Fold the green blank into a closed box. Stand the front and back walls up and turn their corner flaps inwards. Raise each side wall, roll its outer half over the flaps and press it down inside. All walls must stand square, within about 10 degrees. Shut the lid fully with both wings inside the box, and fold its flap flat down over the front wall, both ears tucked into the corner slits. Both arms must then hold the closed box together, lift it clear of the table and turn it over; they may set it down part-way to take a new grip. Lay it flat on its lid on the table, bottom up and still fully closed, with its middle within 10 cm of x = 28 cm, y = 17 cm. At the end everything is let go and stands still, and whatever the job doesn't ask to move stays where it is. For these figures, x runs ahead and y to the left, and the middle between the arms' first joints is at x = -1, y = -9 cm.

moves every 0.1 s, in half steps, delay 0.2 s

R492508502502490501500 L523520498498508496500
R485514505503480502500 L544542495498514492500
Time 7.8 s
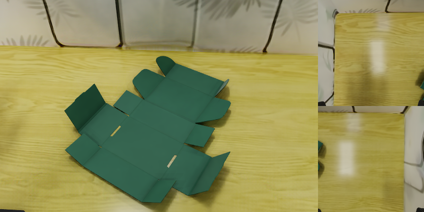C549 R589549354499587549600503496092 L409550362501586551599505490092

R477520506505470503500 L562556492499520487500
R478508508508472503500 L553528496505516489500
R476502508509470504500 L557516503511516486492
R474500507512468503500 L563520505512516481492
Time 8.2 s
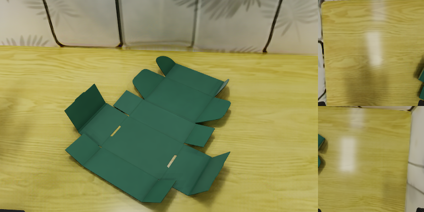C549 R587554355493588547600505505092 L415561360506590543599501483092

R471508508513464506500 L577538499509520479495
R476504504511470505500 L560522503509516482500
R475500505514468504494 L562520504509516482500
R472500506514466504494 L566524504510518480500
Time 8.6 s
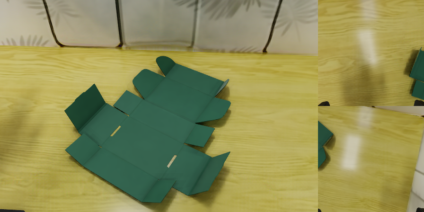C549 R584557356485588546598507518092 L423568359515590541597496474084

R468506506513462506500 L578538500507522478500
R473500504513470506500 L561522501507516481500
R473500504513468506500 L563518505509516479492
R472504506513466506500 L568522506510516478492
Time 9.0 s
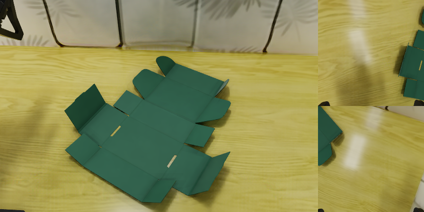C549 R581559357476586545594508534087 L432577358524589538593490465082

R470510507512462508500 L579536499506522475500
R475506505510470506500 L564522501506516480500
R474506507510470506495 L563518505507516478495
R471512508509468508495 L571522505508518477495
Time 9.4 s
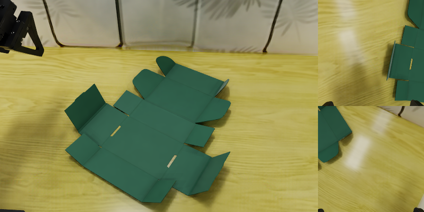C549 R578561357470584544589508545087 L440585357532588534589484458077

R469518508508462510500 L581540500503522476500
R474516507506470509500 L564526501504516479500
R467520510506462509500 L544504509505510482500
R460524510508454510500 L526492512504504486500
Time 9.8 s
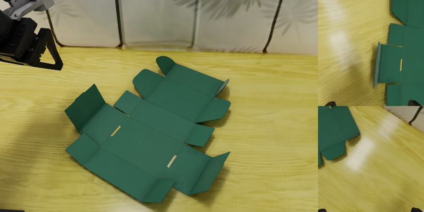C549 R575563358462583542581508558082 L449592356541586531584479450072

R453530510509446513495 L521490509503504488500
R450534508509442513495 L518492505501502491500
R445532508510438514495 L518494502501502491500
R441530507510436514500 L513496501500502493500
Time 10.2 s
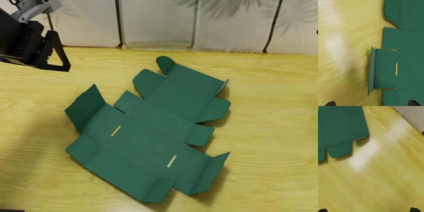C549 R571568359453581535569509572078 L450591358543584533583477449072

R442530505510436514500 L510498499
R442528501509436515500 L506500499
R456514498507454514500
R459510497507458514495
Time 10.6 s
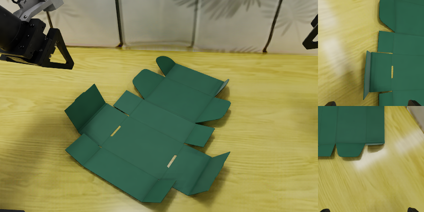C549 R564575362442578521542507590075 L452590358546583533582475449072

R458504495507460514495
R457504494505460515500
R465498492501470513500
R469494489501474513500
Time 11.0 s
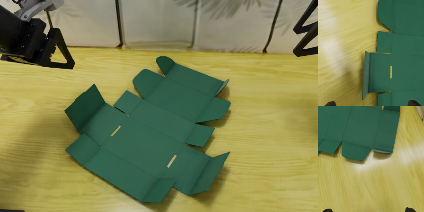C549 R561579363437577513526505597071 L452590358546583532582475448072

R469492489501476513500
R467494488499476513500
R467496488496474514500
R469496489496474514500
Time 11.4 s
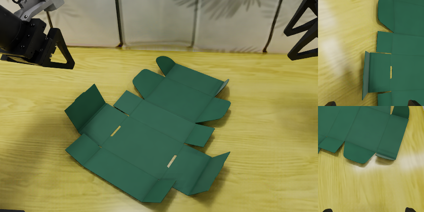C549 R559580364436576509517502599071 L452590358546583532582475448072

R470494488496478514500
R475490484494486513500
R478484483494490513500
R480484483492494512500
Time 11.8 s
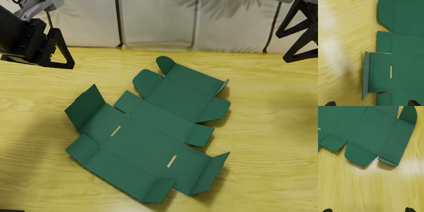C549 R557582364435576504508501600071 L452590358546583532582475448072

R480484483492494512500
R480484483491496511500
R484486485491496511500
R489492488493498507500
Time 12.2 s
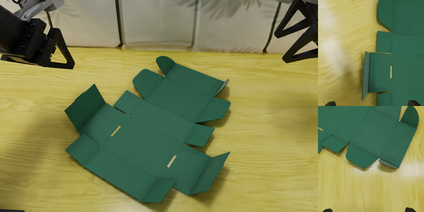C549 R556581364433574503506501600071 L452590358546583532582475448072

R494496491494500506500
R497498493
R499500497
hold
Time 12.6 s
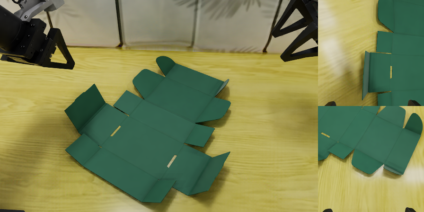C549 R555579362430572500505504600071 L452590358546583532582475448072

hold
hold
L508528503501502503500
L519556507503504507500
L521562511505504508500
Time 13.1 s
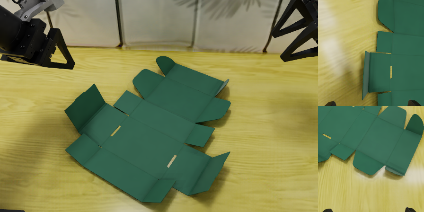C549 R555579362430572500505505600071 L453593357546583531581474448072

L521562523509500508500
L522558536517498506500
L519550536516498505500
L515546531515496503500
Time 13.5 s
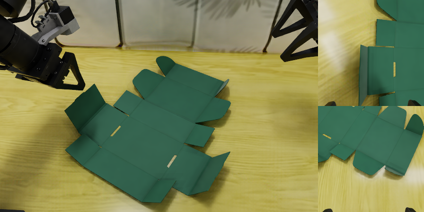C549 R555579362430572500505505600071 L456604356544586527580477445072

L512540529514494500500
L512540522514494500500
L511538519512494500500
L510528521513494499500
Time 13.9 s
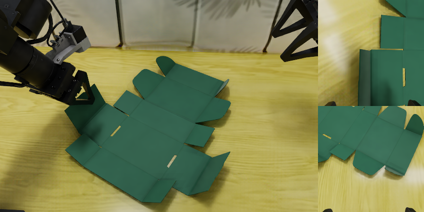C549 R555579362430572500505505600071 L458615356542586528580479444072

L508520524511494498500
L506516523511494498500
L506512520510496499500
L505510518508496498500
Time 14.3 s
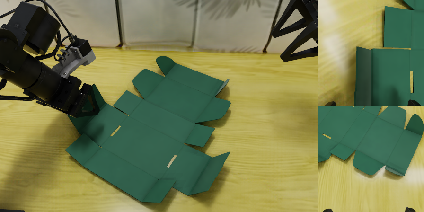C549 R555579362430572500505505600071 L459620356542586530580480444072

L504510517507496500500
L505510515507496500500
L503506514507496500500
L500502514507496500481
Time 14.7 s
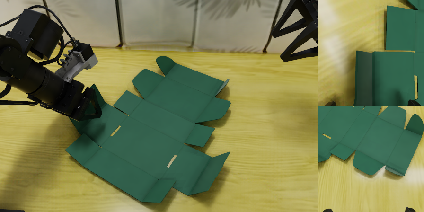C549 R555579362430572500505505600071 L460623356543585530580480444072

L499498516507496500481
L497498515504496500471
L496500514504496500480
L496500514504496500473
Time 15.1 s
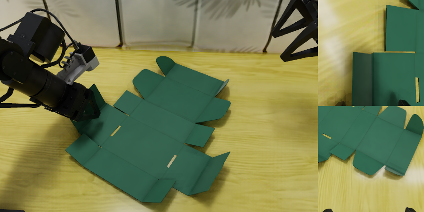C549 R555579362430572500505504600071 L461623356543585531580480443039

L496498514504496500483
L496500509502496501475
L496500507502496501483
L497500505
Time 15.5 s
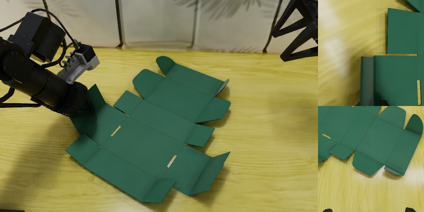C549 R555579362430572500505504600071 L461623357543584532580481444004

L497498505
L497498505
L498498503
hold
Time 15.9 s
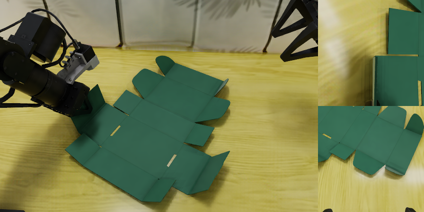C549 R555579362430572500505504600071 L460624358542585533581482444002

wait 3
R494514506 L502498494500488500499
R489528510 L503498488500478500499
R485538516499500497500 L505496482500468500499
R480542520 L507490481503462499499
R480542523 L506488483504458498499
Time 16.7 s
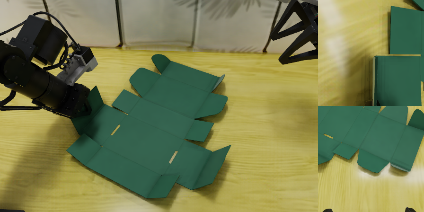C549 R553583363430572500505505600071 L461625355537585536586482453002

R482544524 L504488486504456498499
R484542525 L500486488504454498499
R483544527 L499486490504452498499
R481542526 L496488488504452498499
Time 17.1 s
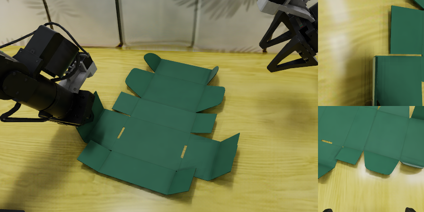C549 R551589365431572499504506600071 L462625352531585542593483467002

R481544526502500497500 L494490484503452499499
R481544526 L489496488502462501499
R481544526 L485498493501474503499
R487530520 L478498498500484504521
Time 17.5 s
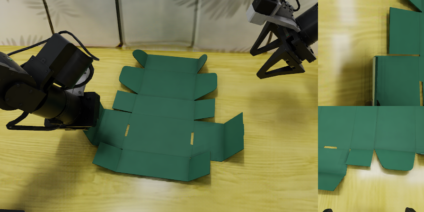C549 R548596368431573499504506600071 L464624349523584549597481486002

R493516515 L476500497500492504521
R496506509 L474500493498496506536
R496504507 L474500493498498506522
R497504505 L472468489502506504519
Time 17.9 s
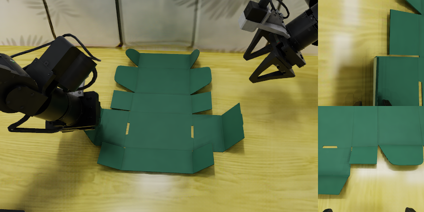C549 R547599369432573499504505600071 L463624349521584550598481490033

R496504502 L470440483504514505509
L475446479503516507500
L478444472499522509508
L480438468498526511508
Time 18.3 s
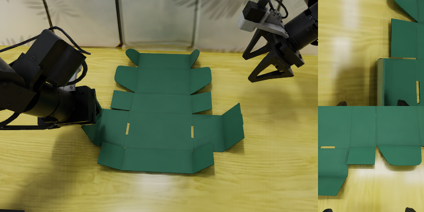C549 R546599370432573500505504600071 L459616349523581554597480488053

L486442477498524506500
L494454494502534504500
L496480507500546507500
L499488513503558507500
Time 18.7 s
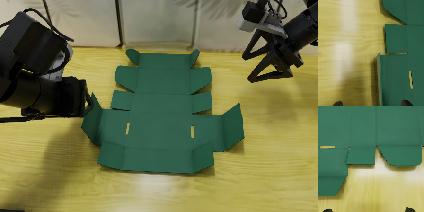C549 R546600370432573500505505600071 L457609349527580554596482479059

L508482517507566504500
L519476522511572502500
L527468529514576497500
L529464533518576495500
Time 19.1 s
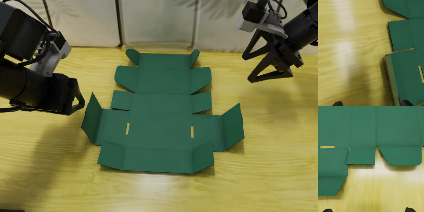C549 R546600370432573500505505600071 L453611353534582546590486459059

L531462534519576493500
L531462534520578491505
L529462533520576491505
L525464528519576493500
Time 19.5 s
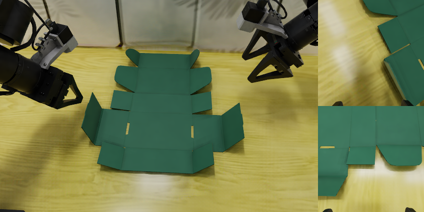C549 R546600370432573500505505600071 L453610358545581539577487438061

L523468520516576494500
L520472513513576494500
L518476509509574494500
L516478505507572493500
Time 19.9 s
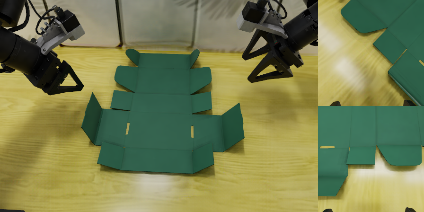C549 R546600370432573500505505600071 L455607368556577529552494415063

L514478504507572493500
L514480490504554491500
L514480485501550491500
L515482481498548489500
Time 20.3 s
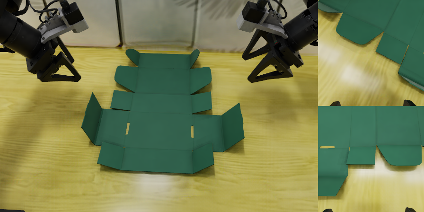C549 R546600370432573500505505600071 L455605374561577519528501404063

L514480490497546491500
L511482483495534490500
L511482479493532488500
L510480480493532488500
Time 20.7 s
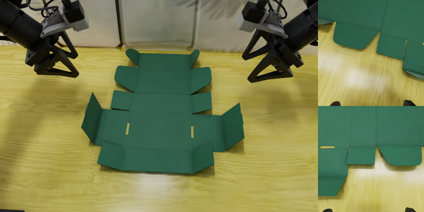C549 R546600370432573500505505600071 L456605376563577511512504401063

L509480489493534488500
L510480488493534488500
L511482479490526489500
L514484471489518488500
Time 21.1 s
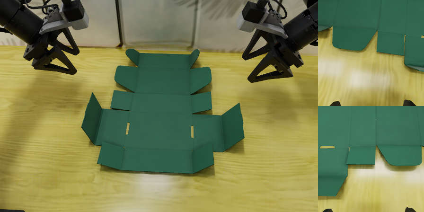C549 R546600370432573500505505600071 L455604379563577505498508400063

L513484468487512487500
L514482471487510487500
L513482473487508487500
L513484475487506487500
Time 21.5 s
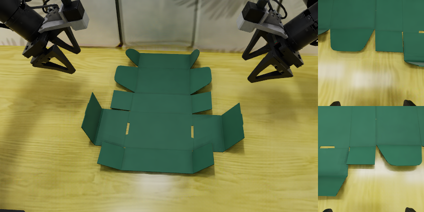C549 R546600370432573500505505600071 L456604378563577502494508401063

L512486477486504489500
L509490479487502491500
L504494483489502495500
L500498488494500498500
